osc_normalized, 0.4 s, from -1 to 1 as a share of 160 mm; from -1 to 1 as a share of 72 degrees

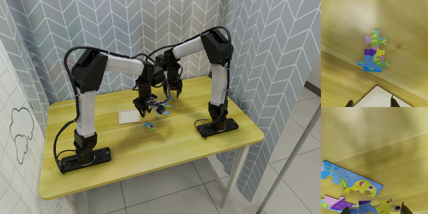R 247 -163 59, -3 -1 -100, -30 -95 2, 49. L 140 12 74, 1 1 -100, -52 85 0, 36. Camera -637 188 752, 74 -24 -63, -31 -95 0

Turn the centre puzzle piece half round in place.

[-0.007, 0.001, -0.004, 0.003, 0.001, -0.001, -0.02, -0.025, -0.052, -0.004, -0.007, -0.003, -0.022, 0.24]
